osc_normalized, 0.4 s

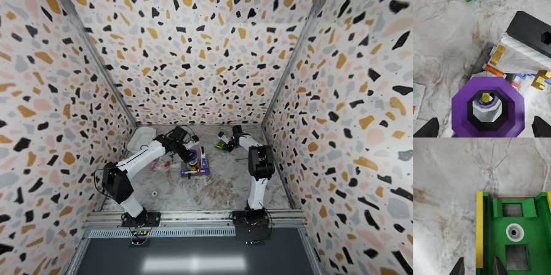R 453 -198 68, 33 42 -85, 78 -62 0, 29. L 324 45 182, 27 -40 -88, -81 -58 1, 93. Camera -138 -48 898, 64 -2 -77, -1 -100 1

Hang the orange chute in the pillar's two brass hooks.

[0.000, 0.000, 0.000, 0.000, 0.000, 0.000, 0.36, 0.158, 0.199, 0.095, -0.021, -0.032, 0.108, -0.71]
